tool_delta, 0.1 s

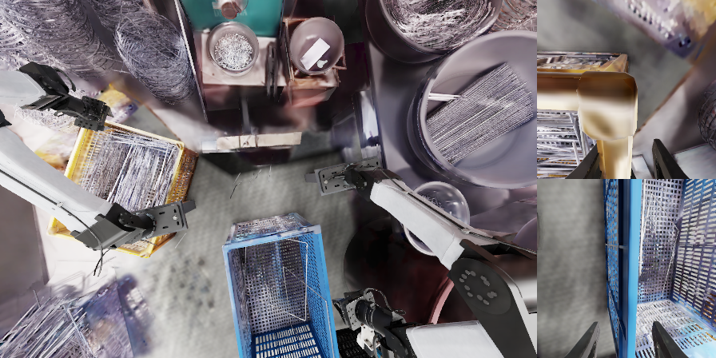R 300 573 -390, -23 94 -24, -95 -27 -16, 49. L -525 740 221, -5 100 2, 26 0 96, 43. Camera 554, 10 99 1, 99 -10 0

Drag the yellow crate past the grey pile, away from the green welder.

R500500500500500500501 L505499509499501500499
